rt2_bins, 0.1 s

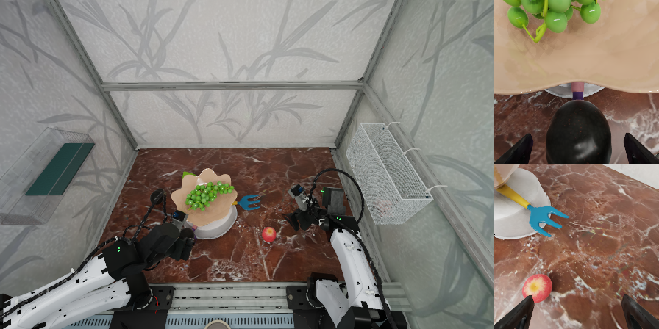R 261 -232 164, 56 52 -65, 67 -74 -1, 85. L 167 166 137, 59 -26 -77, -38 -92 1, 86. Camera -126 -63 886, 64 0 -76, 0 -100 0

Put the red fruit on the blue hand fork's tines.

0 128 128 128 128 128 128 24 129 131 140 127 128 130 21
